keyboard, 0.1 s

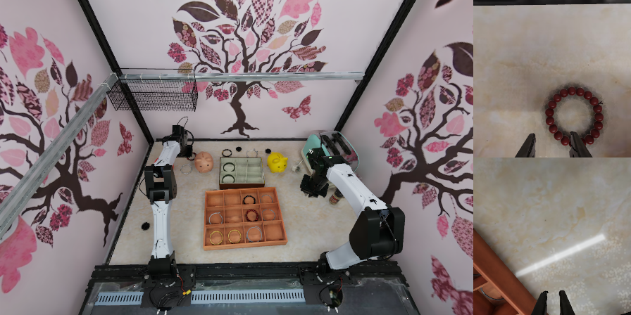R 318 751 412, -1 100 8, 90 5 -44, 12. L -289 838 720, -3 88 47, 100 3 1, 30. Camera 883, 0 77 64, 100 0 0

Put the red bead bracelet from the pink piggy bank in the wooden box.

R> x1
